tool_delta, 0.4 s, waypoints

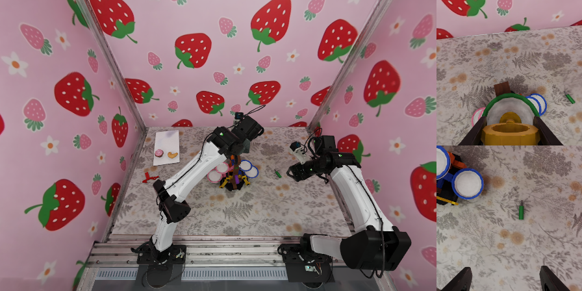R 338 681 410, -22 89 40, 89 1 46, 70. L 72 566 482, 10 70 71, 99 0 -14, 50. Camera 886, -1 78 63, 100 1 0

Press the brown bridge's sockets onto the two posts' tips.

R500500500500500500501 L495502507500499502457
